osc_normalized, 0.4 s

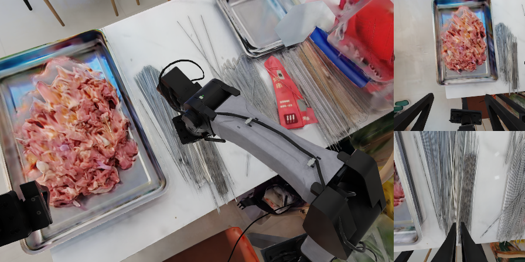R 369 -61 107, 20 1 -98, 7 -100 1, 9. L 276 278 306, 46 1 -89, 2 -100 0, 92. Camera 154 12 751, 31 -11 -94, -32 -95 1

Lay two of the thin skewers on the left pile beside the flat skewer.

[-0.064, -0.053, 0.044, -0.003, -0.078, 0.004, 0.82, 0.000, 0.000, 0.000, 0.000, 0.000, 0.000, -1.00]
